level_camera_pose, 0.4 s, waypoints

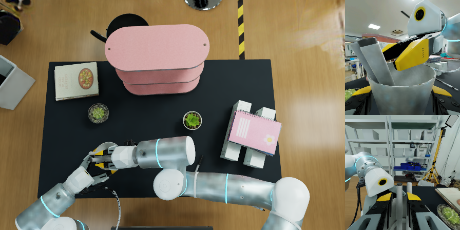R -301 971 -2, -95 30 -9, -9 0 100, 30. L -267 1039 13, 72 19 67, 68 0 -73, 110. Camera 1207, 0 98 18, 100 0 0
R425743249405530491491500600030 L433760253572519567568500427110

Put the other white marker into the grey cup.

R443730249406532491491499600032 L433760253572519567568500427069
